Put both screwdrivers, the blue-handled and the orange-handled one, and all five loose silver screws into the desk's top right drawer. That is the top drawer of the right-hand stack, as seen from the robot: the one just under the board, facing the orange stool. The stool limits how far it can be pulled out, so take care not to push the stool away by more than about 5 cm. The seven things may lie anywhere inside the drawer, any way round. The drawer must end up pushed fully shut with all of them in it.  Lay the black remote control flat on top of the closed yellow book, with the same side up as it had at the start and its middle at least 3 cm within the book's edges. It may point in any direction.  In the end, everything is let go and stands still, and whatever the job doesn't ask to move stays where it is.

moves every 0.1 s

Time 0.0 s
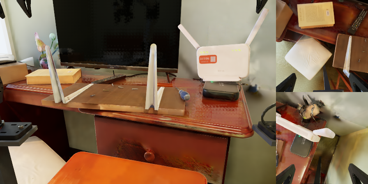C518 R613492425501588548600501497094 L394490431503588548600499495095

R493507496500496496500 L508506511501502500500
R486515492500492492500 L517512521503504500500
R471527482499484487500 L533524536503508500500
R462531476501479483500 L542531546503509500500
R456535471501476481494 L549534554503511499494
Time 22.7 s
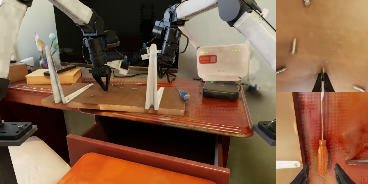C518 R524553457477597508530500595046 L466560435514599499487501401006

L501445481504502497495
L504434473506503496495
L510439453509506494495
L510456435508507496495
L508483424506507499495
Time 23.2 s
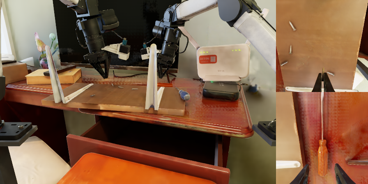C518 R524553457477597508530500595046 L470544417520598504477509403006

L511498428506506501495
L516503437509503499495
L523502444513501496495
L526507453513500493495
L528514460512499492495
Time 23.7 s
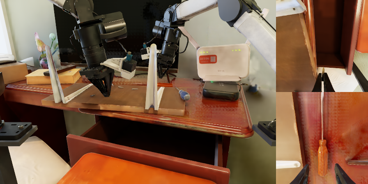C518 R524553457477597508530500595046 L476551385519598507461514409006

L520520475508497494495
L514521488506496496495
L509512501505495497495
L507502505504496497495
L507493507504496496495
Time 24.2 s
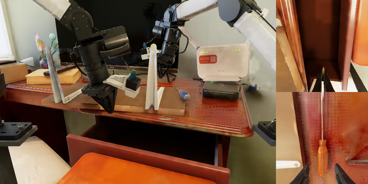C518 R524553457477597508530500595046 L479559379521597510461518410006

L505492507503497497495
L503493506503497498495
L501493505503497499495
L501493504503498499495
L502494503
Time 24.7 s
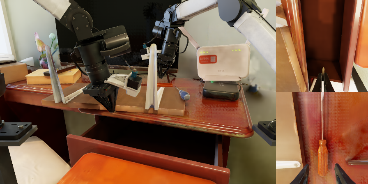C518 R524554457477597508530500595046 L479559380522597513463520409006

L502494502
L502494501
L502494500
L502495500
L502496500
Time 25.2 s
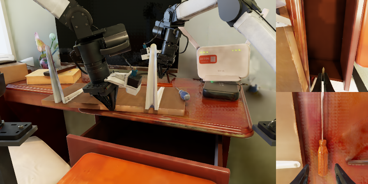C518 R524554457477597508530500595046 L480558380522596514464522409006

L502498500
hold
hold
hold
hold
R498508504 L504514501500501498495
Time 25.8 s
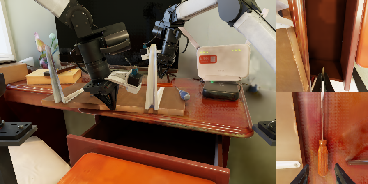C518 R524554457477597508530500595046 L480557381523596514464522409006

R495516507501500501500 L509526504500501497495
R495522506 L509545505500501497495
R496523505 L506561504
R499522501 L502567503
R499521500500500501500 L503563503
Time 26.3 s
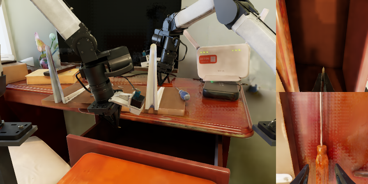C518 R524563457478597507530500595046 L481575381523596514464522409006

R499514500 L505555507501500497495
R498505502 L507549510501500497495
R498500502 L509544514502500496495
L508543516503500496495
L506544516507501495495
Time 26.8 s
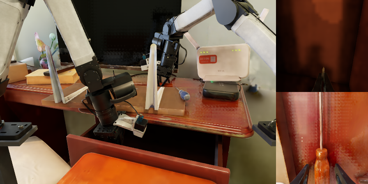C518 R524565458477597507530500595046 L484592384524596516465524410006

L504545515509501495495
L499542512510501496495
L495539510510500498495
L495525507508500498495
L496514505505500499495
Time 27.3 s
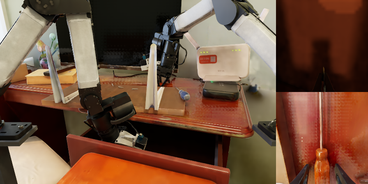C518 R524566458477597507530500595046 L484606388527593524466533412006

L496507503503501499495
L494506501
L492507500
L490508499501501503495
L489509499501501503495
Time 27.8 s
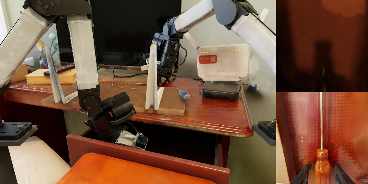C518 R524566458477597507530500595046 L485606388529592526466535413006

L491507499
L494504499
hold
hold
hold
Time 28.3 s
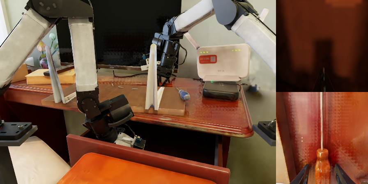C518 R524566458477597507530500595046 L483607388528592526465535413006

hold
hold
R500499500500500500486 L500500500500500500514
R500500500500500500486 L500500500500500500511
R500500500500500500460 L497491493496500502508
R500500500500500500468 L495483486492500503500
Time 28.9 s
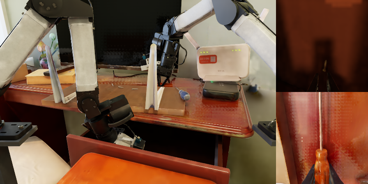C518 R524566458477597507530500595022 L483607388527593526465535413017

R500500500500500500478 L494463483489500504500
R500501500500500500478 L497445482487499503500
R500478501502500501478 L498433486489499502500
R499455502504500502490 L495431488491499503500
R502438499504500502490 L492432491493499504500
